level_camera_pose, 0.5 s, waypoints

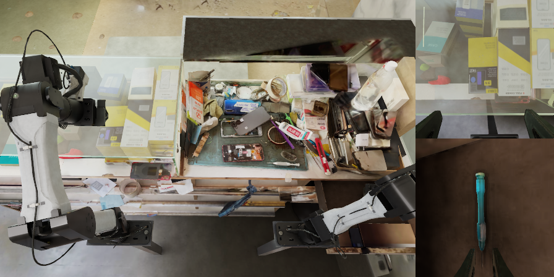R 629 946 257, 35 88 31, -4 35 -94, 21. L -327 588 388, 1 89 46, 100 -1 0, 92. Camera 887, 1 88 47, 100 -1 0
R657736314535588531496535406021 L418647347501589546600499500092

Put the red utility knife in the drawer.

R641715311523593529528523407022
